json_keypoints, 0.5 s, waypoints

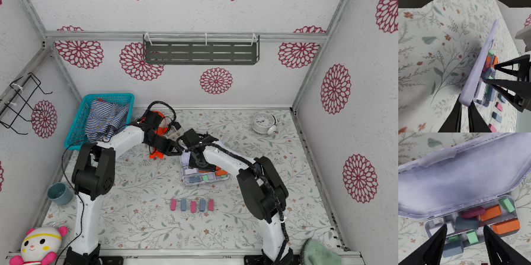R 373 -72 52, 33 -3 -94, -16 -99 -3, 64. L 431 32 63, 1 -72 -69, -64 -53 55, 11. Camera -111 -50 875, 63 -1 -78, -1 -100 0
{"right": {"points": [334.2, -68.9, 165.8, 380.2, -30.8, 53.6, 366.5, -113.4, 51.2]}, "left": {"points": [430.2, 118.5, 145.9, 420.9, 23.6, 71.5, 440.7, 40.0, 54.4]}}

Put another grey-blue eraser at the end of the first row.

{"right": {"points": [330.0, -70.1, 139.8, 371.1, -38.1, 23.7, 357.0, -121.0, 26.4]}, "left": {"points": [429.6, 118.3, 144.9, 421.9, 24.7, 69.1, 438.6, 38.4, 54.9]}}
